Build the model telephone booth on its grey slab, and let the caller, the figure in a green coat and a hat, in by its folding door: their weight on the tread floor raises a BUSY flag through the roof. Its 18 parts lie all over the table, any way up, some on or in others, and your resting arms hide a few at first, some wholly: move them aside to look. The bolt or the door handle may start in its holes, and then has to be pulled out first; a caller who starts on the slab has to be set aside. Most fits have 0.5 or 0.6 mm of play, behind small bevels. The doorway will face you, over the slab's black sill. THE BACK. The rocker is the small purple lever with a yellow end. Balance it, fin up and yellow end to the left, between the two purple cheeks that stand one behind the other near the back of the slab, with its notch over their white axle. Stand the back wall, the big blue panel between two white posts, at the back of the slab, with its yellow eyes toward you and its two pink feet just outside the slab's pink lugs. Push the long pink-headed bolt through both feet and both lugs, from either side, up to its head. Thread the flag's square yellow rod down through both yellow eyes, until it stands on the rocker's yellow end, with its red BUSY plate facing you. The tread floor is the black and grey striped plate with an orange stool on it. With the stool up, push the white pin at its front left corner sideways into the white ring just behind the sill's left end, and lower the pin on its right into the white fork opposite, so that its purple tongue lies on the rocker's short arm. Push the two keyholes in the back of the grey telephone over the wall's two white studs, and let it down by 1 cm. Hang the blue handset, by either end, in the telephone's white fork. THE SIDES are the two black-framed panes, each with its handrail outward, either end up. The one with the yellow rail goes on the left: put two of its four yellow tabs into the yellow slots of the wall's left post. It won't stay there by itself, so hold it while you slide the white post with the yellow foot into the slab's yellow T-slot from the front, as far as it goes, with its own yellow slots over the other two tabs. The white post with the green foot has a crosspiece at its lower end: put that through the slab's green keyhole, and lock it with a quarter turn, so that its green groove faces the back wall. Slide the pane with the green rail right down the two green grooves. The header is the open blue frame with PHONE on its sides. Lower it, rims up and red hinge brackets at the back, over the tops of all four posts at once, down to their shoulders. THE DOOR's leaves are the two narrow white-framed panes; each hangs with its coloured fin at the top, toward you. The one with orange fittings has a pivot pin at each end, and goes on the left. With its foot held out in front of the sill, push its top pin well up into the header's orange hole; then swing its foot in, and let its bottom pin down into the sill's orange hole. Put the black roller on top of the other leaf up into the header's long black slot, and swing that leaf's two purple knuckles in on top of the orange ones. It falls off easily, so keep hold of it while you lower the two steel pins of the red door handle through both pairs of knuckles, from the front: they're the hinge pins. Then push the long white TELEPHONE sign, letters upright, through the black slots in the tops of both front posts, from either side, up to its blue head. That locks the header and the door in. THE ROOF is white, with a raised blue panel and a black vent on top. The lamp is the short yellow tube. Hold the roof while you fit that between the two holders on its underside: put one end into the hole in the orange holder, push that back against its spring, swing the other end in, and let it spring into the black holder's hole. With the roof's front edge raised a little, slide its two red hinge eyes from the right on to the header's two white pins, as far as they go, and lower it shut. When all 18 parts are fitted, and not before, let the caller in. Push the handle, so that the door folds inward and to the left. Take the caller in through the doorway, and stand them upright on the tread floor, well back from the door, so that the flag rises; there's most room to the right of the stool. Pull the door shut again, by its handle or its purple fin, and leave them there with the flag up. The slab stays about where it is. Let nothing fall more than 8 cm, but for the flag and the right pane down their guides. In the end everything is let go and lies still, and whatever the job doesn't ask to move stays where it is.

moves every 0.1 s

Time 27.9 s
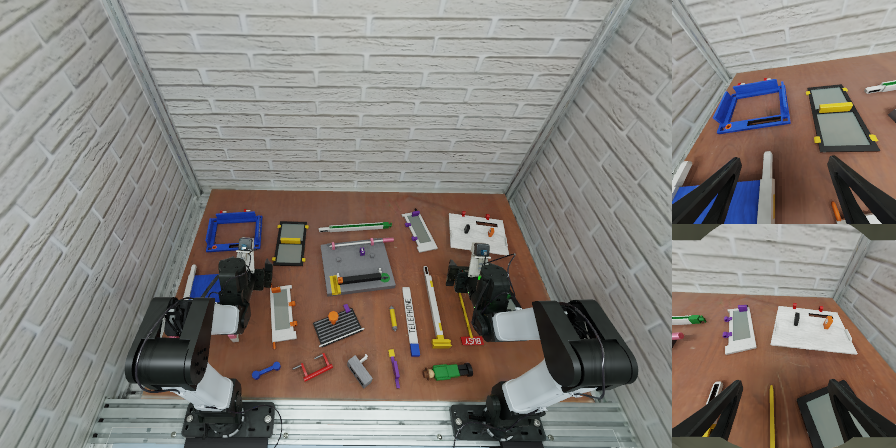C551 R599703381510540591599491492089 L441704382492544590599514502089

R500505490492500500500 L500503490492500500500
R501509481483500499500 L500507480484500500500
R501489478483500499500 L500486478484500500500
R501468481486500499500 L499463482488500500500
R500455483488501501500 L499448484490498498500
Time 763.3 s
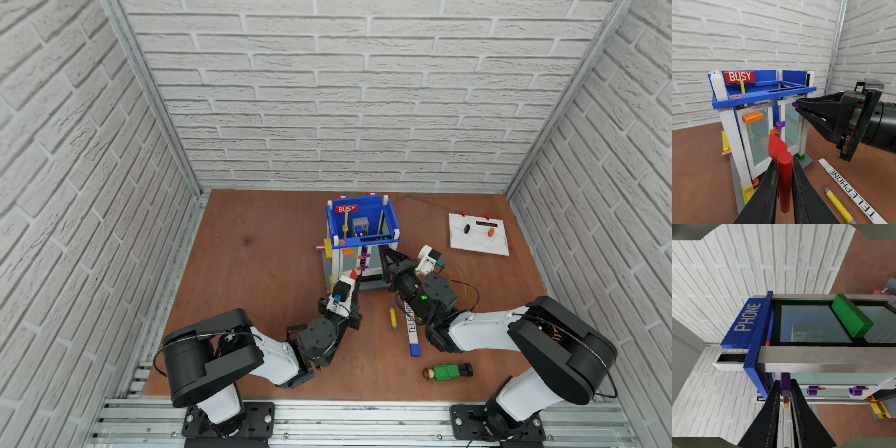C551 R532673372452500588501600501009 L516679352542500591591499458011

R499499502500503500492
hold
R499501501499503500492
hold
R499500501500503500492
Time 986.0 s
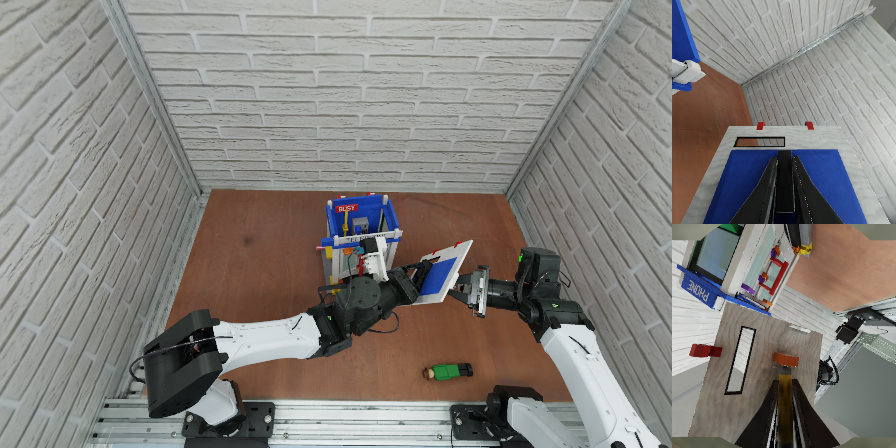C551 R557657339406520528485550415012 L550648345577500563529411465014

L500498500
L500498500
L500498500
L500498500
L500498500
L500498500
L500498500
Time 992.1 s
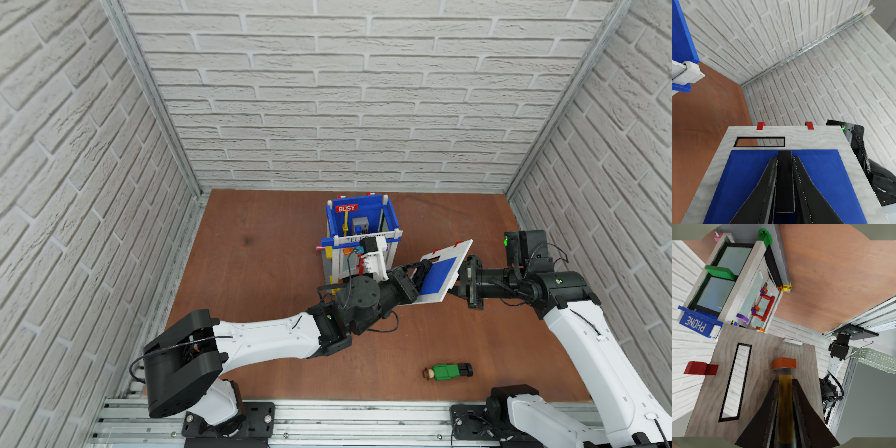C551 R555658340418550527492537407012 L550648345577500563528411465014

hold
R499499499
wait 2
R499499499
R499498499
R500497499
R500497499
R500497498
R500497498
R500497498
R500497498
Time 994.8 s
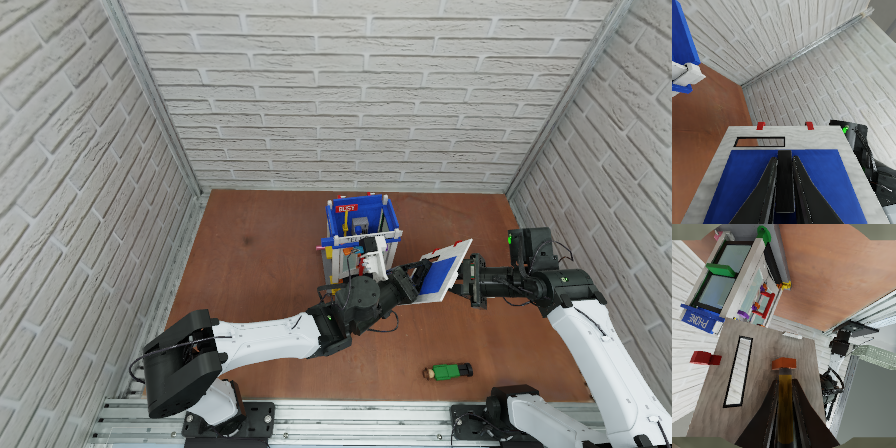C551 R556655340418550527491535407012 L550648345577499564528411465014

R500498498
R500498499
R500498499
hold
hold
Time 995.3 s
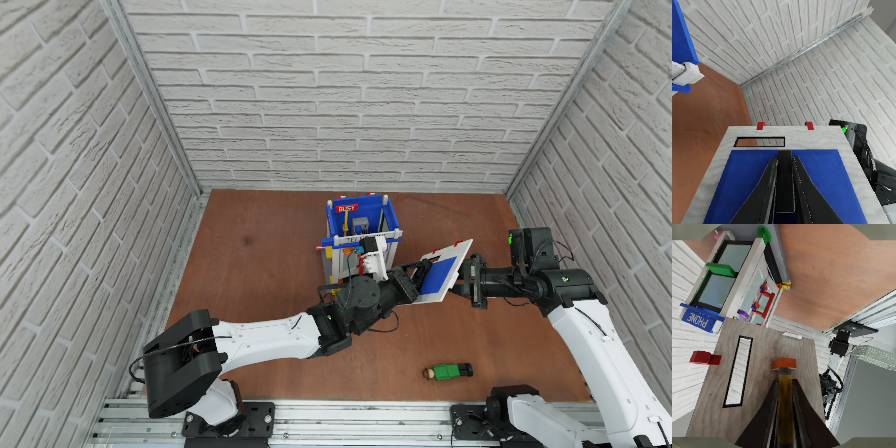C551 R556655339418550527492536407012 L550648345577499563528411465014

hold
R499500499
R499501500500500500490
R499501500500500500516
R499501500500500500516
R499501500500500500513
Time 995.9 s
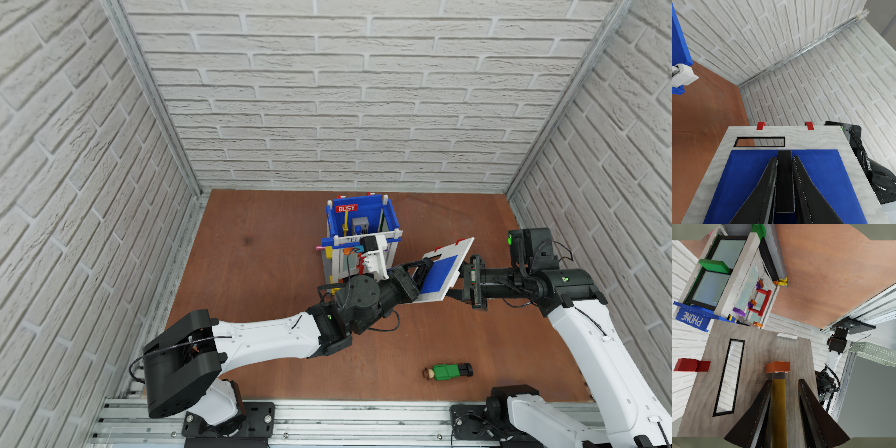C551 R555655338417549525492534406026 L551646345578497563526410464014

R501503503 L500507500
R502503503501502498500 L500507500
R502503503501502498500 L500507500
R502503503 L500507500
R502503503 L500507500
R507500502 L500507500
R511497500 L500507500
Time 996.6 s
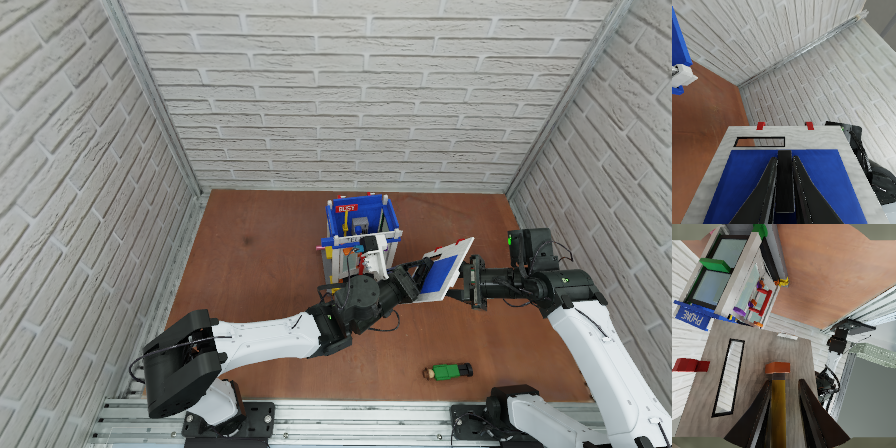C551 R555655338417550525493535407026 L551646345578497563526410464014

R516494498 L500507500
R518490496 L499507501
R516488495 L499506501
R512489495 L499506501
R509491495 L500506500
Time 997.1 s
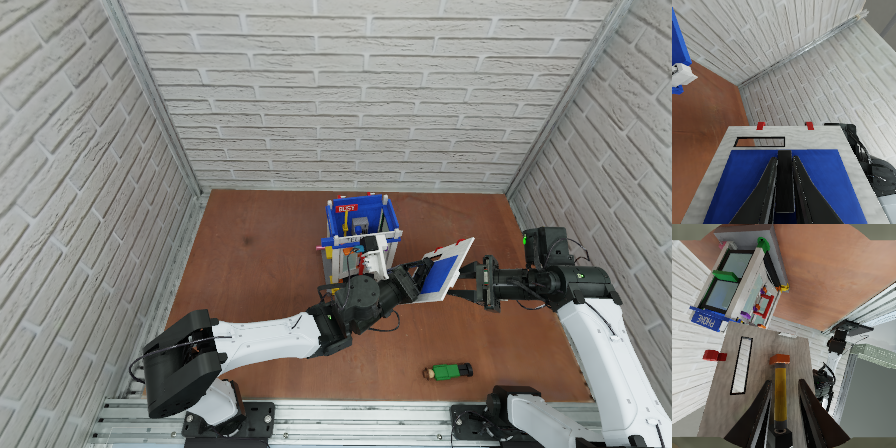C551 R561653337419551527491534406026 L551646345578497563526410464014

R508491496 L500506500
R508490497 L500506500
R509489498 L500506500
R508490498 L500506500
R505491499 L500506500
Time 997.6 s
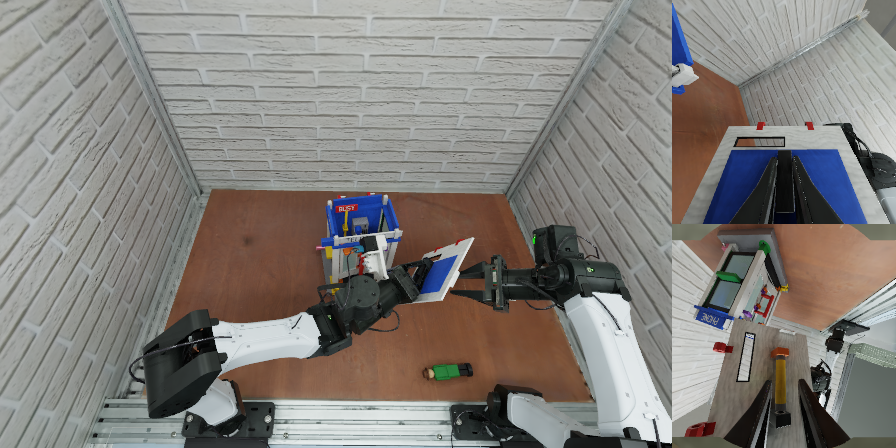C551 R564652336419552527491535407026 L551646345577498563526410464014

R502493499 L500505500
R501493500 L500503500
R501493502
R502493502
R501495502
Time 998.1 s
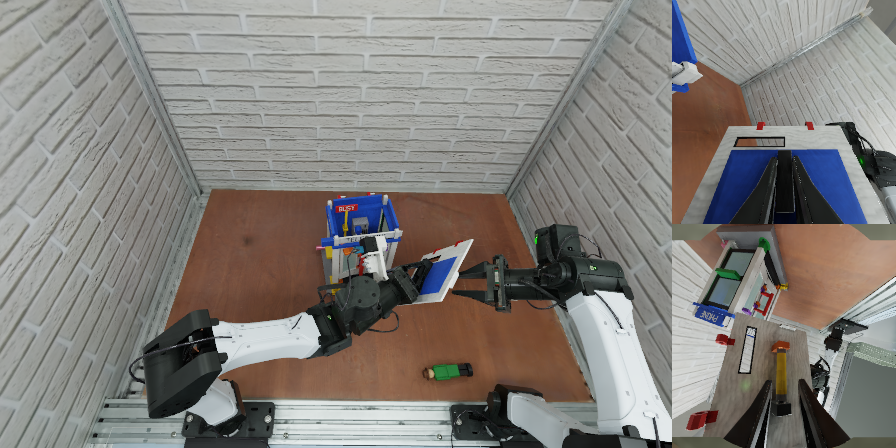C551 R564650336418551526492535407026 L550647345577499563528411465014

R501497501
hold
hold
hold
hold
hold
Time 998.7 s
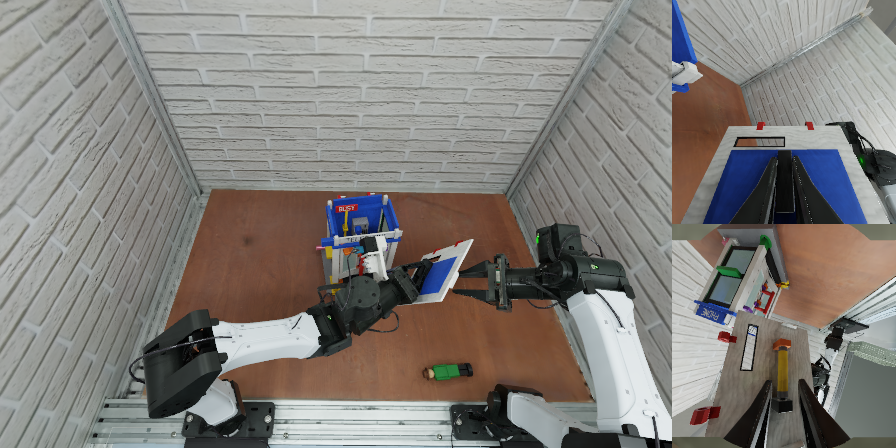C551 R565650336417550526492536407026 L550648345577499563528411465014

R501498516508499499540
R501495531516498499540
R501495529516498499540
R500493535520497499522
R499492540524496499513
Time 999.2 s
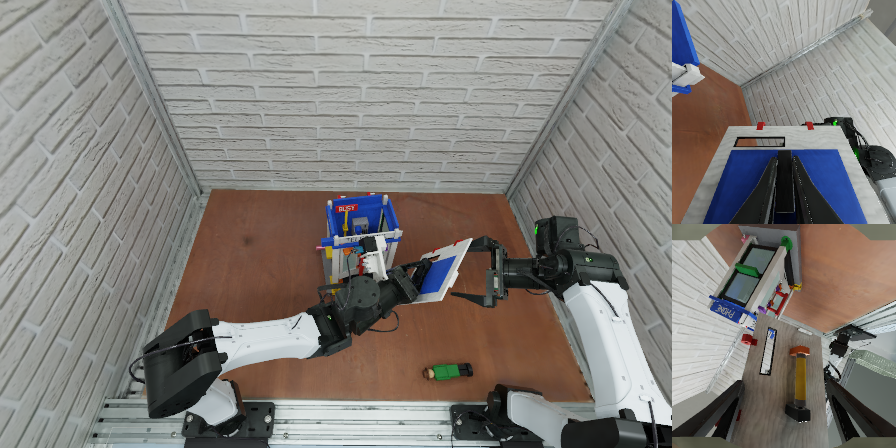C551 R565650344417547531493546411086 L550647346576499565528411465014

R498493537522496499500
R498493543525496500500 L499506500498500507490
R496493544526495499500 L496510503496497514490
R496495537522495499500 L495508504496496514490
R494498539523494499500 L489487508498492515490
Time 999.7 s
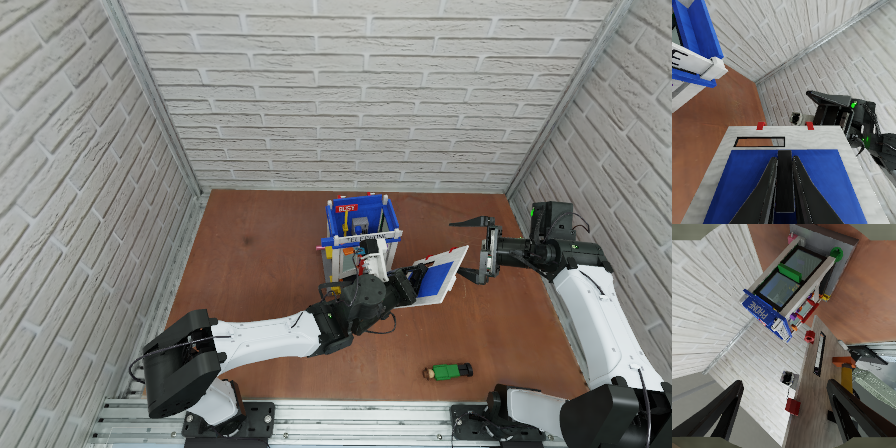C551 R566648359416539538496566425087 L549654346575513565541414470014

R493498542526493499500 L483469511500489516490
R493498534523494499500 L484465510501490512490
R493500532522494499500 L480460511502489513490
R492498531523494499500 L478464514501488516490
R492498530523494499500 L478467515501487517490
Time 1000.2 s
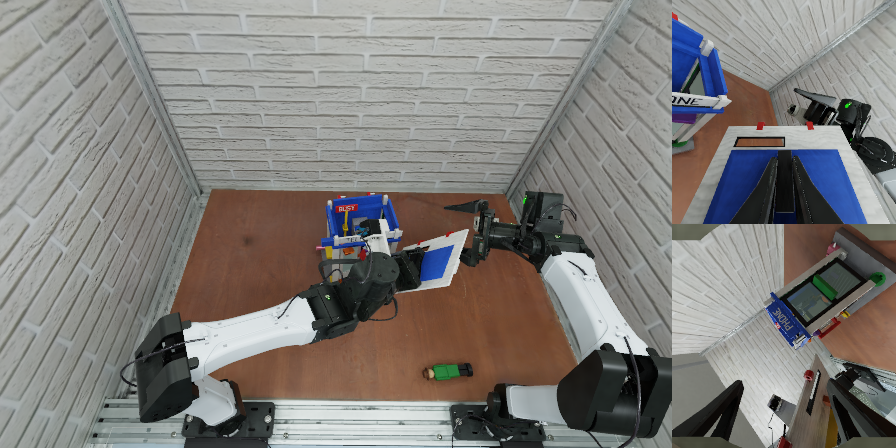C551 R565648371414530542501581442087 L546641350565523572557422473014

R491500532525493499500 L477464520501486518490
R490500532527493499500 L476472524501485522490
R490499527524494499500 L480484522500487520490
R489500527526494498500 L479494530500485523490
R488499528529493498500 L478499535499483526490
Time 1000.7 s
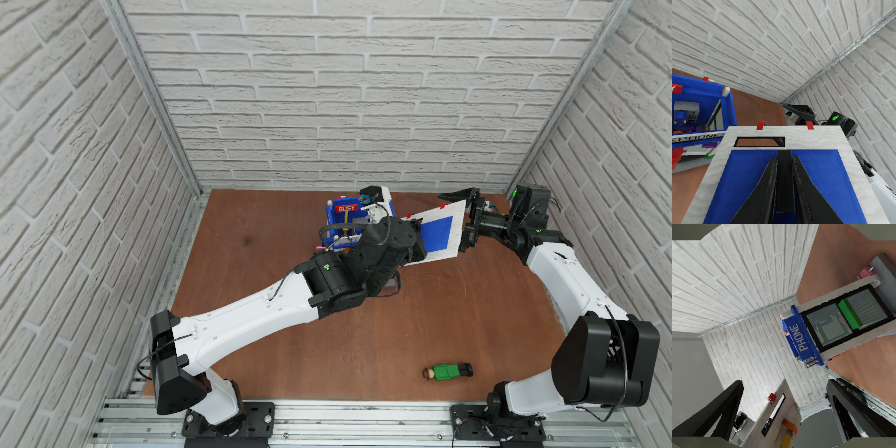C551 R563650383412521542504593463087 L542627357551531580573434479014

R486502530532492498500 L479500541500482528490
R485505529533492498500 L475502540500482528490
R484507526533492498500 L470509536500483529490
R484507523534492498500 L468512535499484530490
R485507516529493498500 L467515534499485530490
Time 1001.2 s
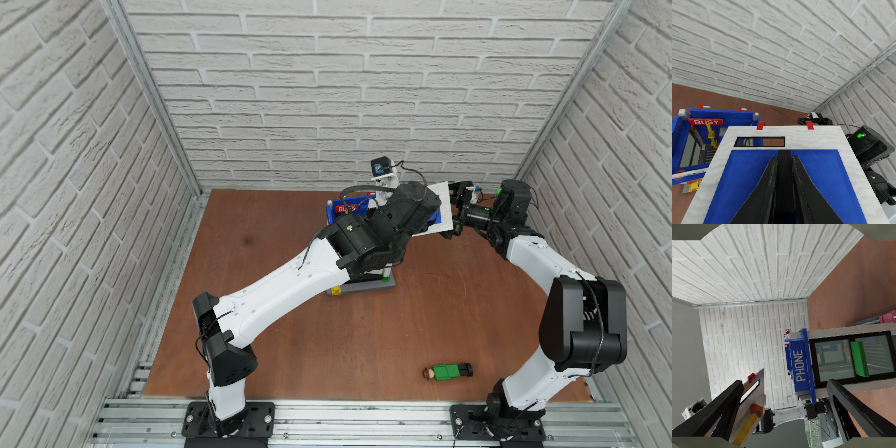C551 R559655394408509538507600493087 L537627371526542587591458493014

R487507510524495499500 L467516533499485529490
R489506505516496499500 L467518531499486528490
R491508502511497499500 L468517529499486526490
R492507501507498499500 L471514526500488522490
R493505500505499499500 L473512524500489519490
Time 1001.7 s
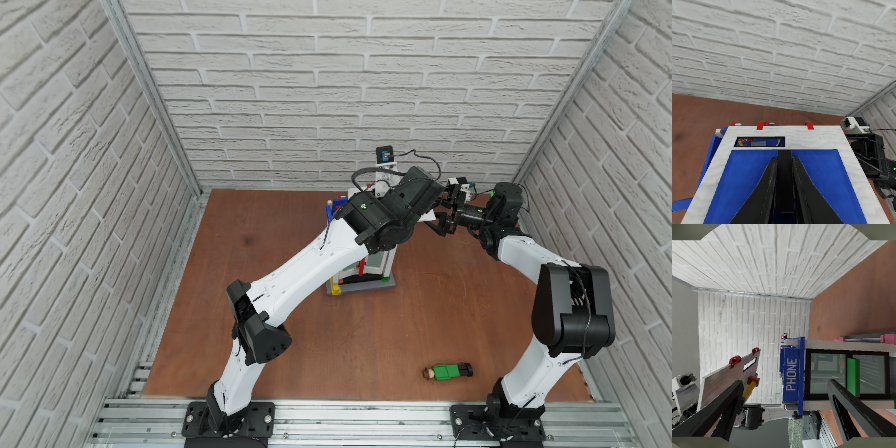C551 R558658396406505535508599507087 L531633383504548588599484504014

R493503500504500500500 L477512522501490516490
R494503500504500500500 L481511521501491513490
R494503500503500500500 L485514521502491511490
R494505500 L488515521502492509490
R495505500 L490515519502493507490
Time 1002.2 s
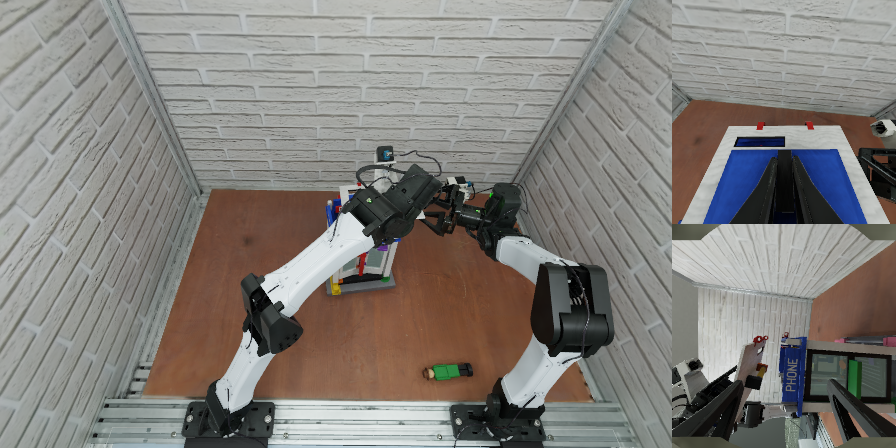C551 R556658396406504534508599510087 L528639389494549587599495509014

R498504501 L492514517503493505490
R500501502 L493511514503494503490
L493511511503494503490
L493511509503495502490
L493511508504495501490
